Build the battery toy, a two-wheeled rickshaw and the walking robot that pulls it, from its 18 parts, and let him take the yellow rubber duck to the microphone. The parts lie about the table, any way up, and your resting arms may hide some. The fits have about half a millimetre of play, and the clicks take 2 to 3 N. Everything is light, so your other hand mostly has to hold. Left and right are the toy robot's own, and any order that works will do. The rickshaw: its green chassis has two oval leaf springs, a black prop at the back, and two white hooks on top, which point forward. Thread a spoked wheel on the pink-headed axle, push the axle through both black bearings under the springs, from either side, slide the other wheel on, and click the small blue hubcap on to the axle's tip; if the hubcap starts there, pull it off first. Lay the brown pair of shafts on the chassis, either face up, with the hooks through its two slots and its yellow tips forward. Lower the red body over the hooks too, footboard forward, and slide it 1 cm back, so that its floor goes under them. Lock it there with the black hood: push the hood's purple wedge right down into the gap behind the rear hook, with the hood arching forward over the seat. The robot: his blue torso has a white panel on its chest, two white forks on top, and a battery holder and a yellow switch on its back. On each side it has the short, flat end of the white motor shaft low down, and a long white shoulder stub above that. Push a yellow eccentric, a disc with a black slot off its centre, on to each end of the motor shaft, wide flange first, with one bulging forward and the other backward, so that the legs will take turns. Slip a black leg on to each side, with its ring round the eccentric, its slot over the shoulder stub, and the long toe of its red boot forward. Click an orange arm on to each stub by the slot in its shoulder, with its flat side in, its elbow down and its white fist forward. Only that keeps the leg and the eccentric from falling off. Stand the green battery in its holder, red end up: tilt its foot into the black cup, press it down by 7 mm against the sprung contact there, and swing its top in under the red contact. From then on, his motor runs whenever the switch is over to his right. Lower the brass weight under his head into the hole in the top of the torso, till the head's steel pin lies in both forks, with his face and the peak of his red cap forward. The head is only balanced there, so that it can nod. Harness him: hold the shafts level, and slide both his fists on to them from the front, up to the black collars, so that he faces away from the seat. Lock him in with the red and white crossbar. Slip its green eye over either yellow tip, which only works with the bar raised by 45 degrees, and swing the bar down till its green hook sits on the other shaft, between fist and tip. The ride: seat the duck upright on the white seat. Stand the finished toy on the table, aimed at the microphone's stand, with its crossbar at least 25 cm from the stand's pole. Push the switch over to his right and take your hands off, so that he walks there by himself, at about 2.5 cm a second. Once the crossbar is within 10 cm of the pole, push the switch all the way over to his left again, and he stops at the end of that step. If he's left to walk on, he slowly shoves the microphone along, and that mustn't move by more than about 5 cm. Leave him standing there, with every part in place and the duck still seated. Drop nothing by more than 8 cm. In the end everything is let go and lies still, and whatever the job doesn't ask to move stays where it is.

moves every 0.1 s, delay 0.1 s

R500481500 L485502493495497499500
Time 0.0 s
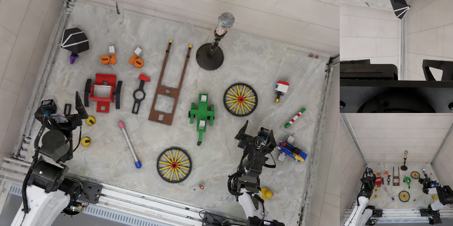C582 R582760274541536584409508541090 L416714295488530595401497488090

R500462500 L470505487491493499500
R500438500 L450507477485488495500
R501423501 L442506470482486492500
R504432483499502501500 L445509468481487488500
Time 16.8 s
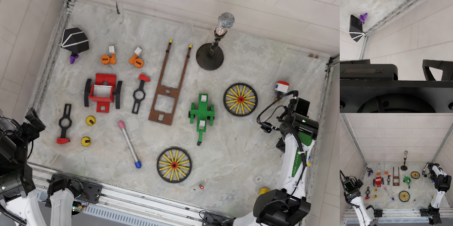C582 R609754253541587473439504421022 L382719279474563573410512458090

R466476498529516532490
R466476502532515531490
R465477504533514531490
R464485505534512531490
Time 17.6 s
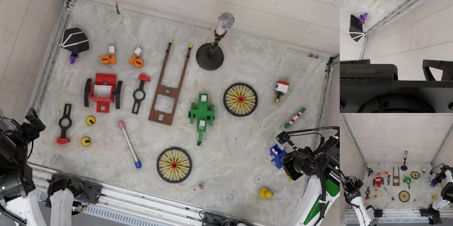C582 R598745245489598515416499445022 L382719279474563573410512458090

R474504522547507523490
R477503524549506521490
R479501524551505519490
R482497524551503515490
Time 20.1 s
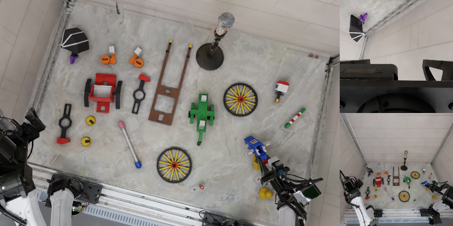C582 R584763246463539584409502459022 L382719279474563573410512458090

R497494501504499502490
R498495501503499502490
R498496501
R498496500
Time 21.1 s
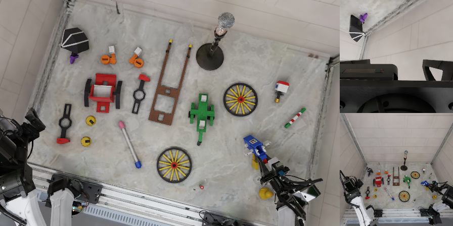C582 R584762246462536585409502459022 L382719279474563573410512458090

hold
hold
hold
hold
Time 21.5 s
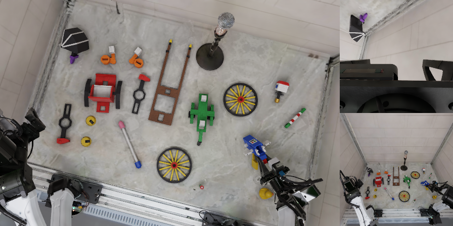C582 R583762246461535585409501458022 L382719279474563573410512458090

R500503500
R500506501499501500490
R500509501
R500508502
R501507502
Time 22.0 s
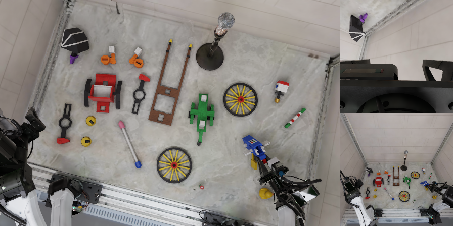C582 R583763246461535585409500459022 L382719279474563573410512458090

R502507502
R502506501
R501506501
R500504501
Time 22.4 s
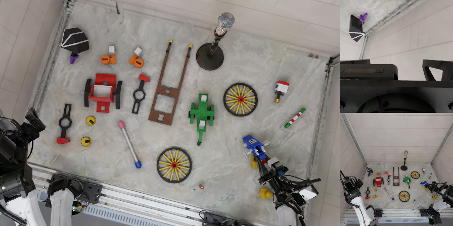C582 R584765246462534586409500459022 L382719279474563573410512458090

R500504501
R500504500499501499514
R500504500
R500504500
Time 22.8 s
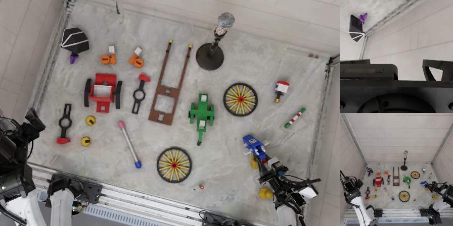C582 R584765246462534586409500459029 L382719279474563573410512458090

R500504500499500499489
R500504500498500499489
R500504500498500499493
R500503500
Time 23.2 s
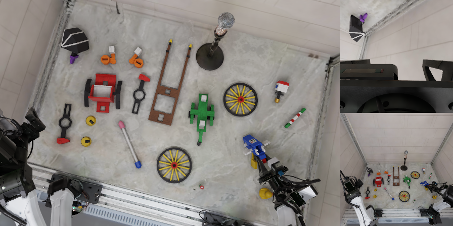C582 R584765246462533586409500460024 L382719279474563573410512458090

R500503500
R500503500
R500503500498500499517
R500503500498500499517
R500503500498500499509
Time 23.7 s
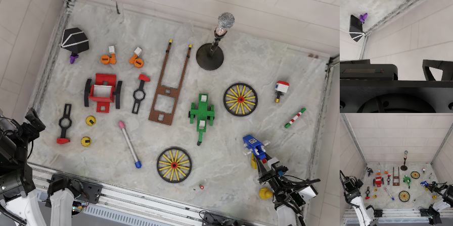C582 R584765246462533586409500460035 L382719279474563573410512458090

R500503500
R500503500
R500503500
R501503500
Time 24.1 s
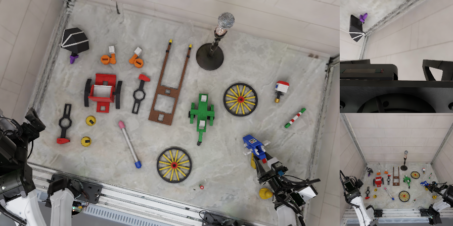C582 R583765246462534586409499460040 L382719279474563573410512458090

R502503500
R502503500
R502502501
R502502501
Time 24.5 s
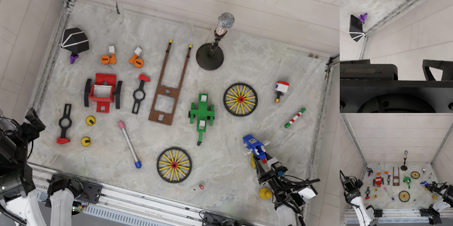C582 R583765246461534586409499459040 L382719279474563573410512458090

R502502501
R502502501
R502502501
R502502501
R502502501
R502502501
R502502501
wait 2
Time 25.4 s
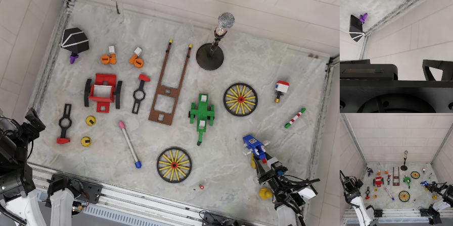C582 R584766246462535586408499460040 L382719279474563573410512458090

hold
hold
R504496494
R507493486500500500500
R509485476497499501500
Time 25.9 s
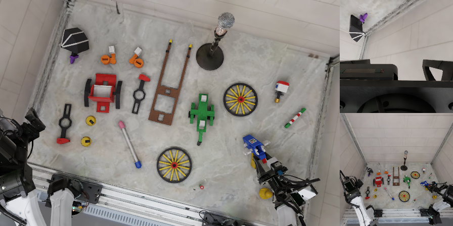C582 R584766246462536585409500459040 L382719279474563573410512458090

R509478468494497503500
R494467475484493504510
R477461482474490506510
R466467494466492502506
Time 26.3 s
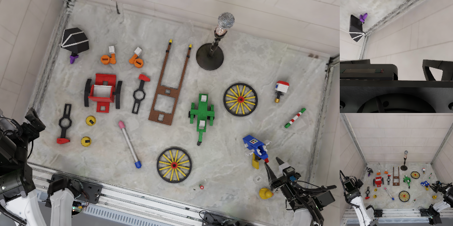C582 R592758241463542583409502459047 L382719279474563573410512458090

R466475500462495496500
R474489505460501491500
R484498508458507487500
R493502510459510483500
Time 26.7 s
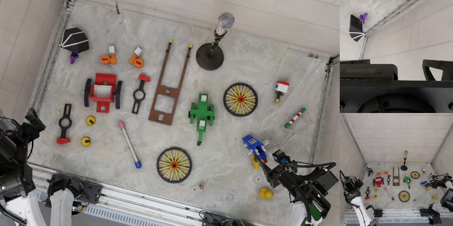C582 R582748247460569561415497448049 L382719279474563573410512458090

R499501511460511480500
R503502511460512479500
R504504509459512477500
R503502505462511477500
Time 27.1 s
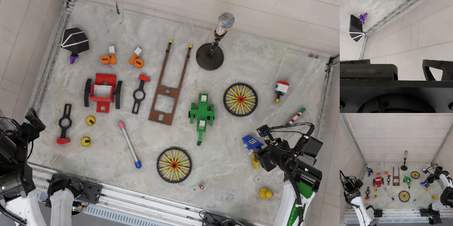C582 R577746257478592533414498449049 L382719279474563573410512458090

R504500501464511477500
R506504494470510481500
R507509489474509484500
R507515482481507489500
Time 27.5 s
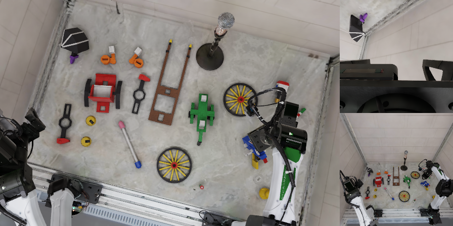C582 R575747266499600506412502453049 L382719279474563573410512458090

R507516483488506493500
R506510486493504496500
R504507488495503498500
R503503492497503498500
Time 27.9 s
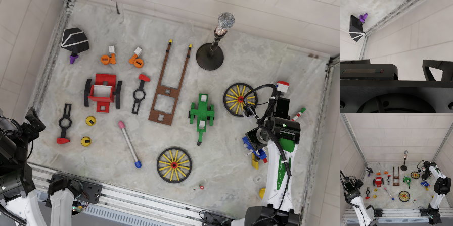C582 R576751264505600495411503455049 L382719279474563573410512458090

R503503492497503499500
R502503492497502499500
R502503492497502499500
R502503492497502499500
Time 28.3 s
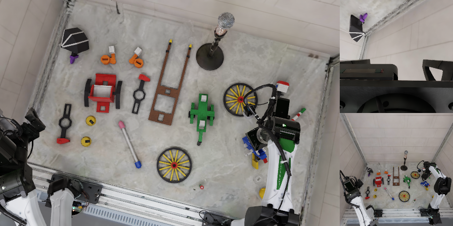C582 R576751264506600495410503456049 L382719279474563573410512458090

R502502492497502499500
R502502492497502499500
R501502492497502500500
R501502492497502500500
R501502492497502500500
R502502492497502499500
R501502492497502499500
R501502493497502500500
R501502493
R501502493
R501502493
R501502493
R502502493
R502502493
R501502493
R501502493
R501502493
R502502493
R501509492497498499500
R501514492498496499500
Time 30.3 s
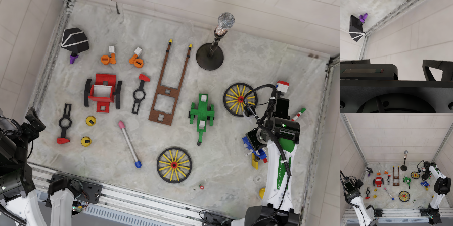C582 R576752263506600494410503456049 L382719279474563573410512458090

R501517493498495499500
R502510498501495499500
R503506502502496499500
R503505501502496499500
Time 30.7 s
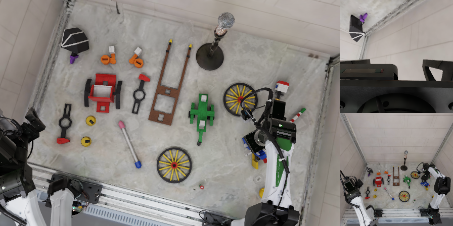C582 R576757261506599491411501454049 L382719279474563573410512458090

R502505500502497499500
R502506499
R502506499
R503505500
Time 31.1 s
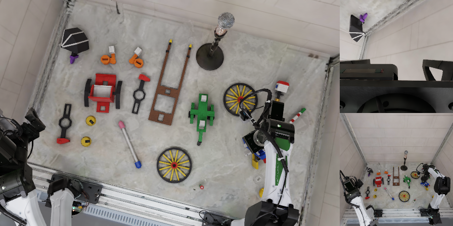C582 R576760261506599491412501453049 L382719279474563573410512458090

R502502500
R502499500
R502497500
R502497499
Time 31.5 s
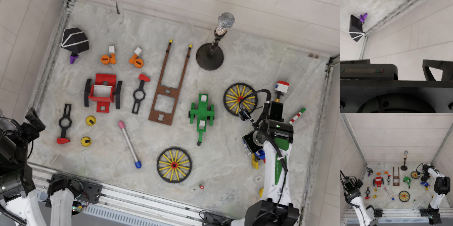C582 R576762261506599492412502452049 L382719279474563573410512458090

R502497498
R502497499
R502497498
R501497498
R501497498
R501497498
R502497498
R502497498
R501497498
R501497499
R501496499
R501496499
R501496499
R501496499
R501496499
R501496499
R501496499
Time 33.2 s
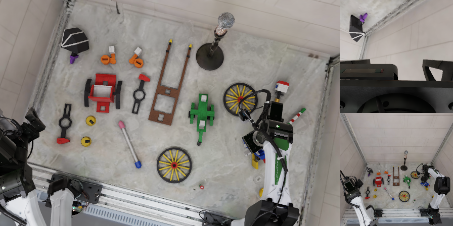C582 R576762261506599492412502452049 L382719279474563573410512458090

R501496499
R500497500
hold
hold
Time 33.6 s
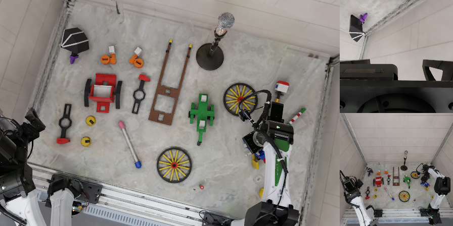C582 R576761261507600493413503451049 L382719279474563573410512458090

hold
hold
R500500499500500500470
R500500500500500500470
R500500500500500500484
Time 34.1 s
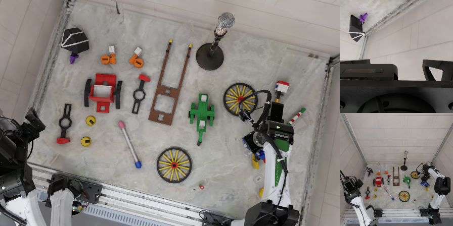C582 R576761261507600493413503451036 L382719279474563573410512458090

R500500500500500500489
R500500500500500500489
R500500500500500500489
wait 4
R500491500 L507510495495507502500
R500483500 L513521491489513504500
R496468498501496499490 L522536485482521506491
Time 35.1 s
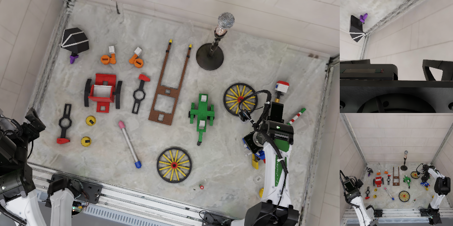C582 R576761261507599492413502451032 L383719279474564573409510459090

R493456498502492499490 L528548480476527507491
R483457492503481497490 L533554476474531507489
R474463487504471495490 L535554475474534507494
R467472482503464494490 L536554474475536507491
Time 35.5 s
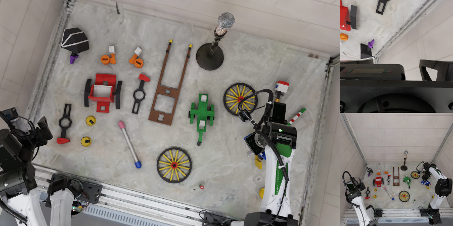C582 R574750260510599497418506443032 L388731275485576563402498479077

R467479480502461494490 L536553473476537506494
R470483483502461493490 L535552473477538505491
R471484485503461492490 L535551472477538504494
R470483487504461491490 L535552472478539503491
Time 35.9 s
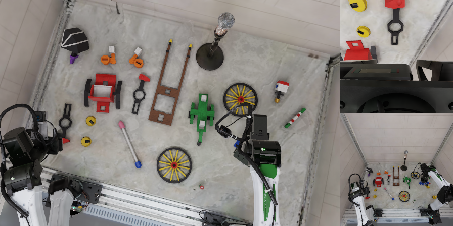C582 R562743253514599506447513416032 L397745269498587549402490514066

R470481488506460491490 L535551471478539501494
R471481490507461491490 L532547472481537500492
R471481490506461491490 L530543474483534499495
R470481490506462490490 L526538479487528498500
